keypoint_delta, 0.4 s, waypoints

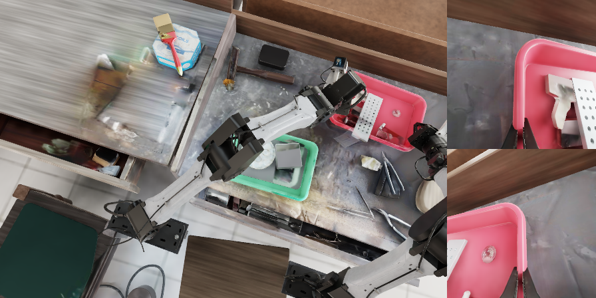R 566 861 321, 7 61 79, 85 38 -37, 6. L 338 860 415, 47 74 48, 87 -33 -36, 6. Camera 892, 0 96 28, 100 0 0

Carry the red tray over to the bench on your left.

R432432502502505496492500501 L430432497490505504501500499
